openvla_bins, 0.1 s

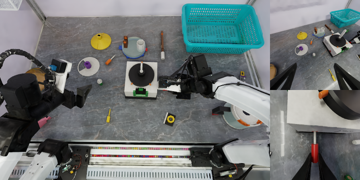R 160 -5 706, -44 10 89, 4 -99 12, 15. L -201 -27 546, 39 -49 78, 89 41 -20, 95. Camera 693, -3 -38 -92

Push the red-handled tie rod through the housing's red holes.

126 128 128 128 128 128 0 128 128 128 128 128 128 255
